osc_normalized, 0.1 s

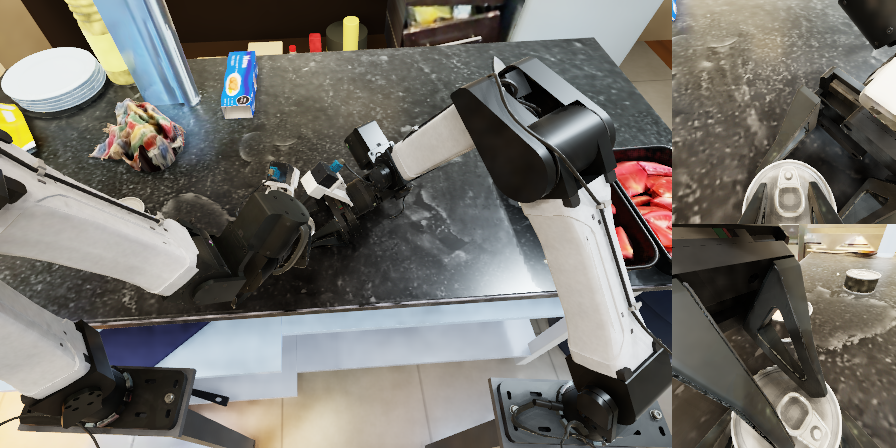R 273 75 20, -45 86 -26, 89 46 -3, 64. L 272 83 42, 78 -21 -59, -23 -97 4, 31. Camera -80 -1 562, 56 3 -83, 3 -100 -1

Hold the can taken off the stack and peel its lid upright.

[-0.012, 0.006, 0.005, 0.019, 0.000, 0.018, 0.51, 0.002, 0.004, 0.000, 0.000, 0.000, 0.000, 0.35]
